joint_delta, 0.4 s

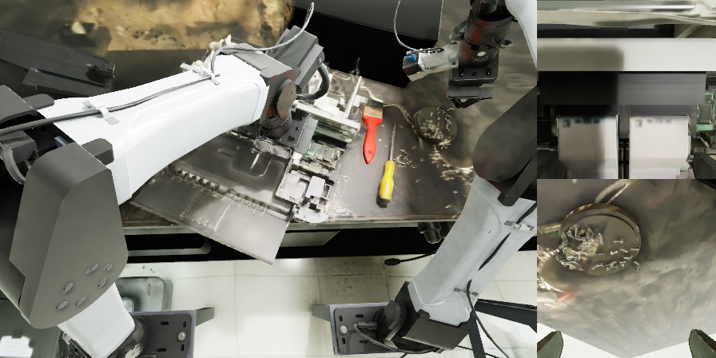R joints -16 127 122 -73 22 -92, 443 -421 140, 9 -42 -90, 95 -24 20, 92. L joints -38 113 89 -45 -4 -13, 365 -43 87, 32 -16 -93, -42 -91 1, 88. Camera 59 0 553, 40 -3 -92, -3 -100 2

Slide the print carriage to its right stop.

R500500500500500500501 L500411488500493502501
